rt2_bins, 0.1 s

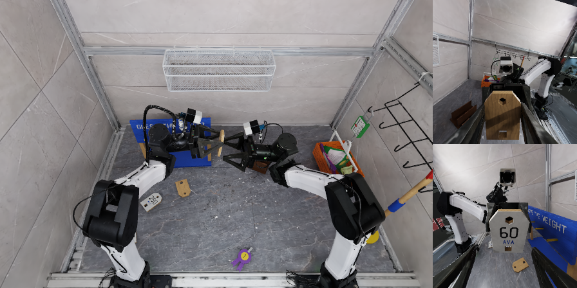R 352 25 297, 0 99 13, 98 3 -22, 85. L 367 52 333, 4 -99 11, -98 -2 21, 51. Camera -121 65 891, 64 -1 -77, -1 -100 1

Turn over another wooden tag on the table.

0 128 130 128 128 128 128 19 128 128 128 128 128 128 227
